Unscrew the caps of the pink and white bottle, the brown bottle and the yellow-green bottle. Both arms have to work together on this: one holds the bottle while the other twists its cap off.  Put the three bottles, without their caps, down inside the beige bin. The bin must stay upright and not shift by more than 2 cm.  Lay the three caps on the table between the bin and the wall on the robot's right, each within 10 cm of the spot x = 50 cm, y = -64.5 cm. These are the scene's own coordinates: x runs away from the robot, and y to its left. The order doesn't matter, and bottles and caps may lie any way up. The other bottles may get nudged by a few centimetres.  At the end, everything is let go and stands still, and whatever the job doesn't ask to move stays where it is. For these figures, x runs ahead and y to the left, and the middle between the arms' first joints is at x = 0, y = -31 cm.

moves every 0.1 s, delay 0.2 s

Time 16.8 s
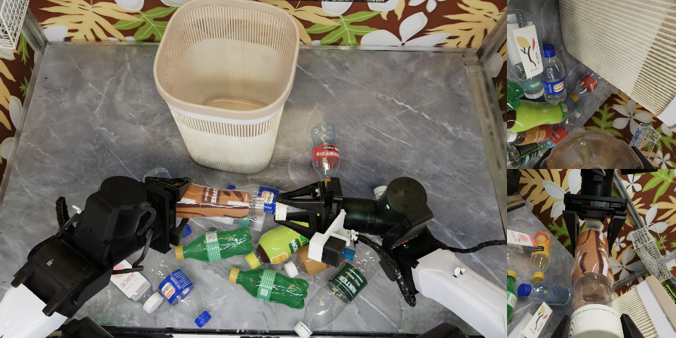C566 R511666312400501508504419559034 L475671321549559564508424564056

hold
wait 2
R504506499497499497490 L499496503498499499490
R508512498494498495490 L498491505496498497490
R514517501489500492490 L496475517495496496490
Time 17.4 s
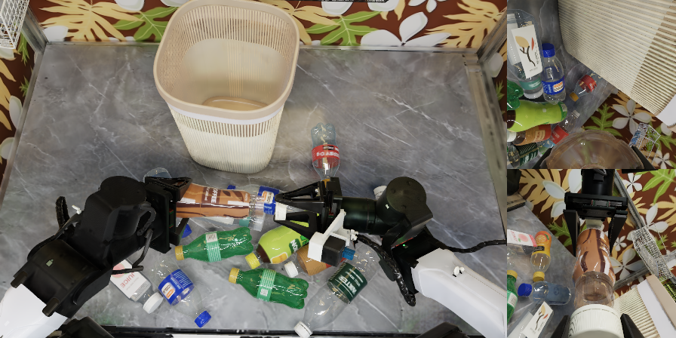C566 R511667313400501508504420559034 L475671321549559564508424564056

R518517502486502490490 L494463527493494496490
R521516505483504489490 L494451537495494498490
R522514509481506488490 L494449540496496500490
R524513514479508487490 L495453540498499504490
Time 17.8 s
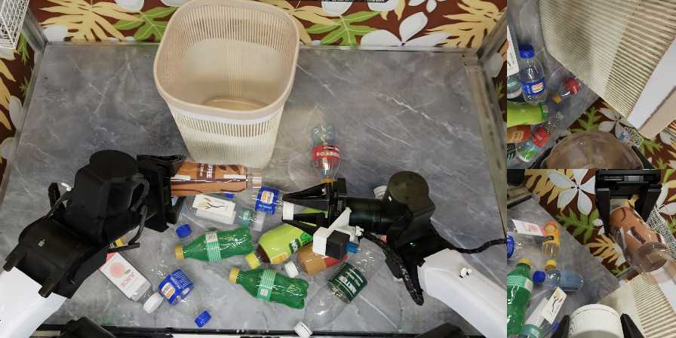C566 R515671314401508511501425566034 L473663327547558567501424565056

R526515515477510487490 L495459540499502508490
R529519516475512486490 L499468543501506514490
R531522517473514484490 L500474547503509519490
R534525521471516483490 L504487554506513527490
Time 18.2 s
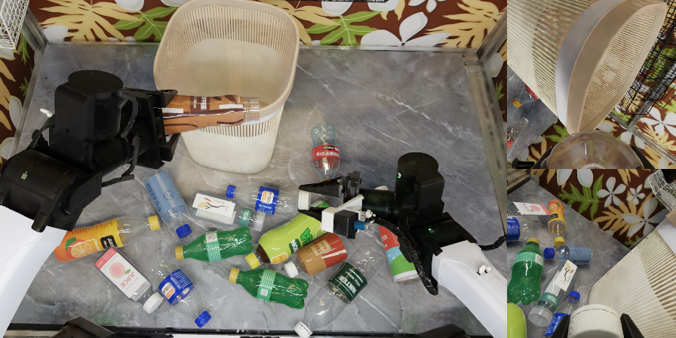C566 R523676321405523519502441581034 L472639346542555572497421561056

R537528522470517481490 L506498558508517534490
R541530524469519480490 L511516558508521540490
R544530524469520479490 L513528556508523544490
R547529525470521478490 L515542547506525545490
